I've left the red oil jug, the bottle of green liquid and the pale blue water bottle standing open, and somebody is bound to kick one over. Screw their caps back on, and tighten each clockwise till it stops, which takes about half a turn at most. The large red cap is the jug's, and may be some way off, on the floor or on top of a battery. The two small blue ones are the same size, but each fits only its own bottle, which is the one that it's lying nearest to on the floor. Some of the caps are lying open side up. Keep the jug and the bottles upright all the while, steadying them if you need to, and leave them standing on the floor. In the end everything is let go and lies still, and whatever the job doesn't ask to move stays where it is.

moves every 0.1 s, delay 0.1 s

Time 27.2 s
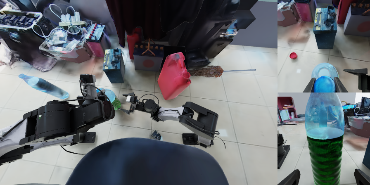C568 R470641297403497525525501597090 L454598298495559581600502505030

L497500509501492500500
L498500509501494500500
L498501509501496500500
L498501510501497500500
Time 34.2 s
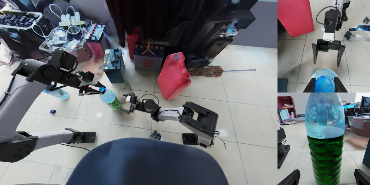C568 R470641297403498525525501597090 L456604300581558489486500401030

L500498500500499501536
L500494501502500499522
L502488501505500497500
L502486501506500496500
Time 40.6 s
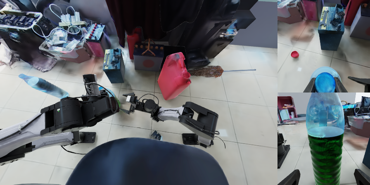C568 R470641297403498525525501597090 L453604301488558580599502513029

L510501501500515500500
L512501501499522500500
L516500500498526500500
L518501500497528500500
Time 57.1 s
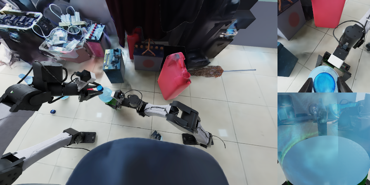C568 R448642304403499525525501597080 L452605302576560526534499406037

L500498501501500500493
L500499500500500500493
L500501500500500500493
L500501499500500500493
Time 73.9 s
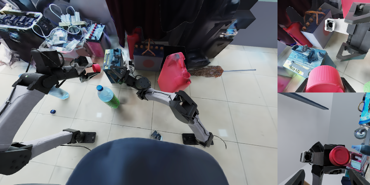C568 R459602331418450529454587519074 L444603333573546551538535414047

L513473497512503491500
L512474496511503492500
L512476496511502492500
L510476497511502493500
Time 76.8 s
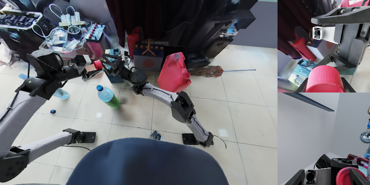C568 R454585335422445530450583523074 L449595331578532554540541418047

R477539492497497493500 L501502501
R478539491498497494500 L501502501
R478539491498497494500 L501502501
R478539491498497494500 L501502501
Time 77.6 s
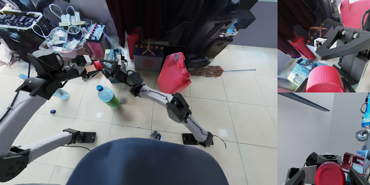C568 R445596329417451527454587518074 L449596332578533553540540417047

R511496515501503501500 L500497500
R515495522500505501500 L500496500
R513495520500505501500 L500496500
R508495510500503501500 L500497500
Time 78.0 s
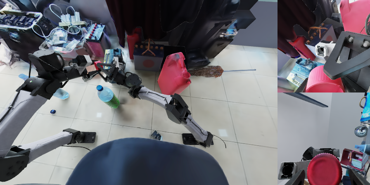C568 R447596332417451528455587519074 L449596332578533553540540417047

R502496500 L500497500
R499496496 L500497500
R500496497 L500497500
R500496496 L500497500
R500496496 L500497500
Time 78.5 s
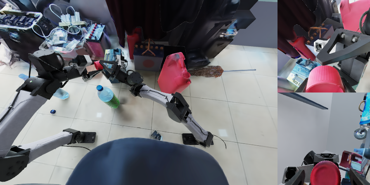C568 R448596333418451529455587519074 L449596332578533553540540417047

R500496497 L499498500
R500496497 L499498500
R501496499 L499498500
R502497500
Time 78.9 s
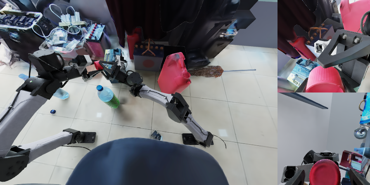C568 R448596332417451528455587519074 L449596332578533553540540417047

R502497501
R502497501
R502496500
R502497500
R502496500
R502495500
R502494500
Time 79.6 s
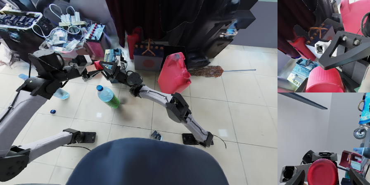C568 R448597333417452529455588519074 L449596332578533553540540417047

R502494499
R501494498 L501498500501501500509
R500494497 L501499500
R500495498501500501495 L500499500
R500496498501500501495
R500496497501500501495
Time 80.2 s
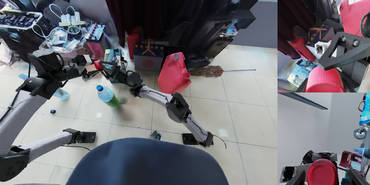C568 R448596333417452529455587519069 L450596331579532553539540417047

R500496497501500501495
R500496497501500501495
R500496498500500501495
R500497498500500501495
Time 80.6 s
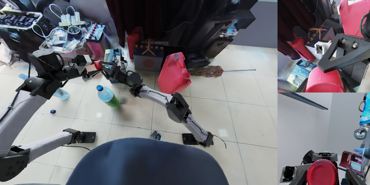C568 R448596332418451529455587520063 L450596331579532553539540417047

R500497499500500501495
R500498500500500501495
R500498500500500500495
R500499500500500500495
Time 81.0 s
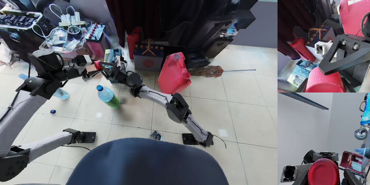C568 R448595332418450529454587520055 L450596331579532553539541417047

R500500500500500500495
R499501500500500500495
R499501501500500500495
R499502501499500499495
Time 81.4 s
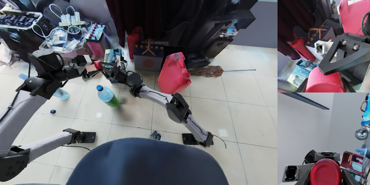C568 R448594332419449529454586520048 L450596331579532553539541417047

R498503501499500499495
R498503501499500499495
R498503501499500499495
R498503501499500499509
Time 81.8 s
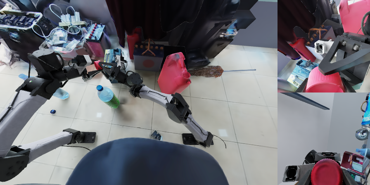C568 R448594332419449529454586520047 L450595331579532553539541417047

R499503501 L500501500500499500516
R498503501 L500501500500499500516
R499502500 L500501500500500500509
hold
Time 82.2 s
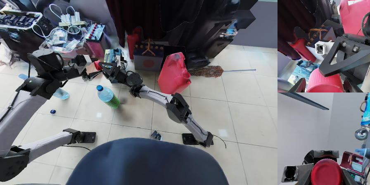C568 R448595332418450529454587520047 L450595332579531553539541418062

L500502499
L500502500
L494500495
L487497491
R513500503505502495500 L475500484497498500500
R526500505510504489500 L466504478495497500500
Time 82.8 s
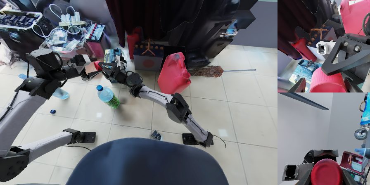C568 R448595332418451529455587520047 L447594331578531554540542418062

R535494504513504485500 L461513478492495500500
R540487505515504485500 L457522484489492500500
R538485505515503486500 L463532486486494500500
R535487500514502485500 L466538487483494499500
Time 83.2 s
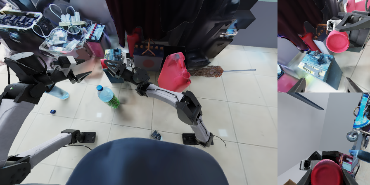C568 R460589334415458531467589532047 L432594328573532561548539421062

R532492495512501483500 L466539487483493498500
R530495494510501482500 L466536486484493498500
R532495493510501482500 L467535485484493498500
R535495494510501482500 L468535484485493498500
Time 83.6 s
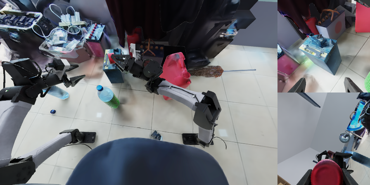C568 R471580332411465530480588542047 L419602328566539564557530424062

R535498494509501481500 L470537483484492498500
R536501493508501480500 L470538482484491497500
R536504492508500480500 L470536481485491497500
R536507491507500480500 L470536481485491497500
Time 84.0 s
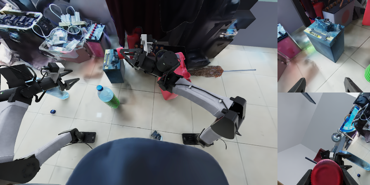C568 R484572330408475531494585552047 L407610326557546568567522429062

R537511492507500479500 L470535479486491497495
R537514492506500478500 L471536479486490497495
R537516492506500478500 L472537478485490496500
R537519491505499478500 L473537477485489496500
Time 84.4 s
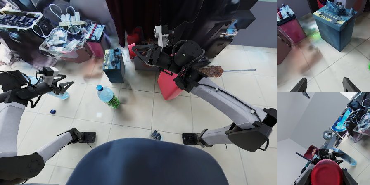C568 R498566327407486533510580560047 L395617323548551571576517437058

R538521490505499478500 L471537476486488496500
R537522490504498478500 L471539476486488496500
R538522490505498478500 L471539475486487497500
R539520489505498479500 L471538475486487497500
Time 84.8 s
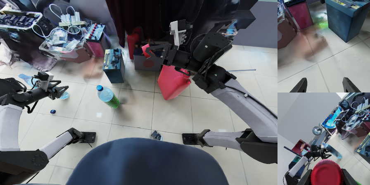C568 R511567324407502536526572564047 L383624318538556574584513448058

R538515488506497480500 L472539474486487496500
R540511486506496481500 L472539472487487496495
R540510485507496481500 L473539471487486496495
R539513485506495482500 L475537471488487495500
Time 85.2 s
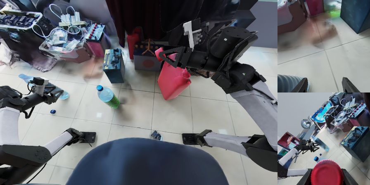C568 R525568322410516540541562567047 L371631312525561575592510461054

R539517485505495482500 L475535470489487495500
R539519485504494482500 L475535469490486495500
R537520485504494482500 L477534470490486495500
R537520485504493482500 L477534470491486495500
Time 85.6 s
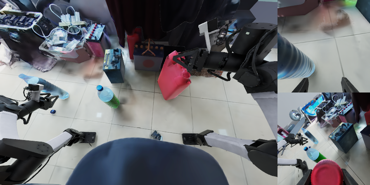C568 R539571320414530542552549570047 L361638305513565574597507476054

R537521483504492482500 L475532470493486496500
R537521484504492483500 L476532470493486496500
R536525484503492484500 L476531470494486495500
R534527484503491484500 L477531471495486495500
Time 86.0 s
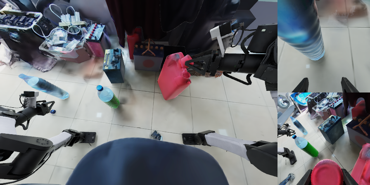C568 R552575318421543544559533573047 L350644297502568573600506492054

R533526484503491485500 L477531470496486495500
R533525485504490485500 L478532471496485495500
R530524486504489486500 L480531473497485495500
R526523488503490488500 L483530476497486495500
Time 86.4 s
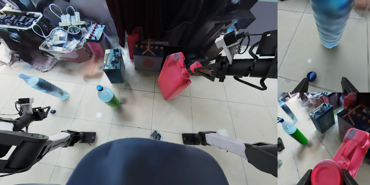C568 R565582315429555544562518577047 L340651288490570571599505509054

R518519491501491491500 L489525481498489494500
R512519495501492493500 L494525488498490494500
R509519498500493494500 L499526492499491493500
R509520501499494495500 L502527494499491493500
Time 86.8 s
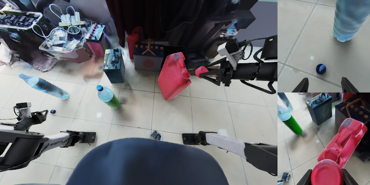C568 R570586313432560543557506582047 L335657284483570570598505519054

R509522501498495495500 L502525494499491492500
R508523502496496496500 L501522494499491493500
R506524502495497497500 L501520494499492493500
R506524502494498498500 L503521494499492493500
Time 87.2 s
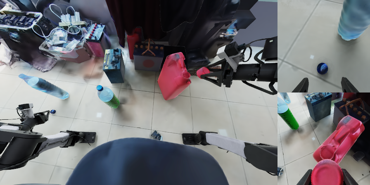C568 R572587313434562543555500584047 L334660284480570569597504524054

R506524502494498498500 L504521494498493493500
R506521502495498498500 L505521494498493493500
R504518502495499499500 L505518495498494493500
R503516501494499501500 L507515495499496493500
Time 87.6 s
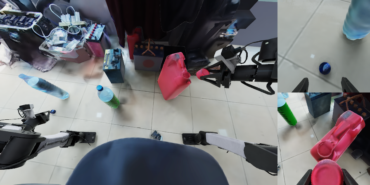C568 R574590314437564543554497584047 L332662283477570568596504529054

R502514501494499502500 L508514496499497493500
R501513501494499502500 L510513496499498493500
R501513501494500503500 L510513496498498493500
R500513501493500503500 L511513496498498493500
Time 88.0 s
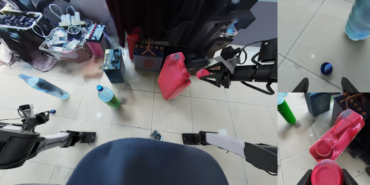C568 R574591314437565543554497584047 L332663283476570568595504529054

R500511501494500503500 L510512496498498494500
R498506500496499503500 L508509497499498495500
R498505500496499503500 L505505498499499496500
R497503500497499502500 L503502499
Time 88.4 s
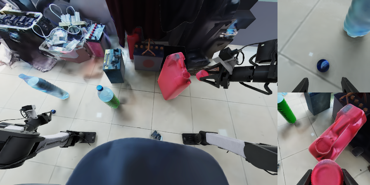C568 R575594314437566541554500584047 L334665283478571566595500531054

R497501500 L502501499
R498499499
R498498499
R498498499
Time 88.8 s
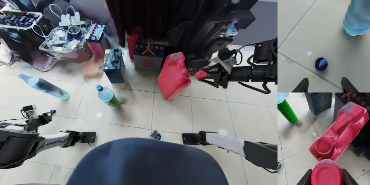C568 R575594314436566539554502584047 L335666282480572566595498531054

L498498500
L498498500
L498498500
L498498500
L498498501
L498498501
L498498501
R493499507 L498498501
R485499514 L498498501
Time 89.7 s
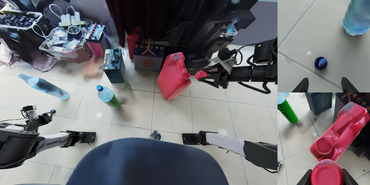C568 R574594314436566539554503584047 L335666282480572566595498532054

R477499519
R476499524503502499500
R480499524504504499500
R483498523505505498500
